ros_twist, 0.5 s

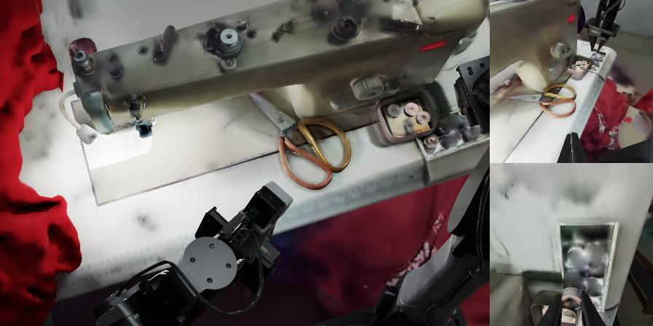R 266 -467 49, 10 1 -100, -100 0 -10, 20. L 182 -127 163, 44 -79 -42, -87 -49 0, 0. Camera 19 -36 989, 27 -9 -96, -30 -95 0

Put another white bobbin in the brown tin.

right_twist: {linear: {x: 0.012, y: 0.093, z: -0.001}, angular: {x: 0.08, y: -0.22, z: 0.01}}
right_gripper: {position: 0.015}
left_twist: {linear: {x: 0.000, y: 0.000, z: 0.000}, angular: {x: 0.00, y: 0.00, z: 0.00}}
left_gripper: {position: 0.000}
